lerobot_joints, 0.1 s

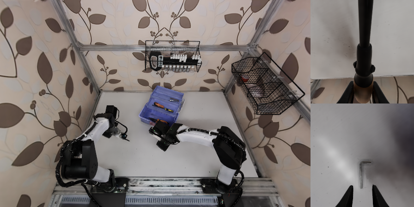R joints 55 105 69 -39 1 0, 221 11 60, 16 22 -96, 81 -58 1, 29. L joints -1 84 54 -48 -19 112, 287 353 97, 21 31 -93, -92 37 -8, 26. Camera -127 45 885, 64 1 -77, 1 -100 -1
{"right_j1.pos": 55.2, "right_j2.pos": 105.0, "right_j3.pos": 69.4, "right_j4.pos": -39.1, "right_j5.pos": 1.1, "right_j6.pos": 0.1, "right_grip.pos": 31, "left_j1.pos": -1.3, "left_j2.pos": 84.4, "left_j3.pos": 54.4, "left_j4.pos": -48.4, "left_j5.pos": -18.9, "left_j6.pos": 112.4, "left_grip.pos": 28}

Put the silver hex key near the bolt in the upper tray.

{"right_j1.pos": 55.7, "right_j2.pos": 109.4, "right_j3.pos": 72.5, "right_j4.pos": -42.6, "right_j5.pos": 0.7, "right_j6.pos": 0.9, "right_grip.pos": 31, "left_j1.pos": -5.3, "left_j2.pos": 87.1, "left_j3.pos": 58.7, "left_j4.pos": -50.4, "left_j5.pos": -18.4, "left_j6.pos": 107.0, "left_grip.pos": 22}
